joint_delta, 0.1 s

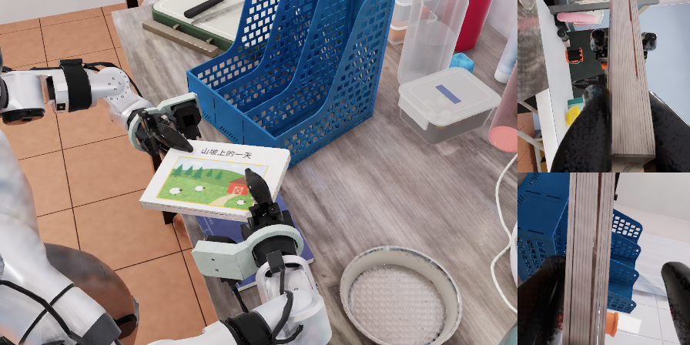R joints -42 -60 29 28 -61 -70 -30, 307 -94 175, 30 95 -9, -15 14 98, 48. L joints -32 35 -21 33 -88 62 -57, 279 43 143, 22 -97 14, -13 11 99, 15. Camera 68 -498 706, 36 59 -72, 86 -52 0

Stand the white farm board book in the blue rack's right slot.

R500460501531416462387500 L513480528463499436570485
